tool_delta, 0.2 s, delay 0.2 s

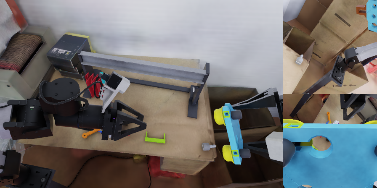R 205 326 152, -79 58 21, -26 -62 74, 81. L -4 396 200, 98 22 1, 14 -58 -80, 43. Camera 673, 0 81 58, 100 0 0

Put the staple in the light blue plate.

R503499499499501499486 L442433529565479473549
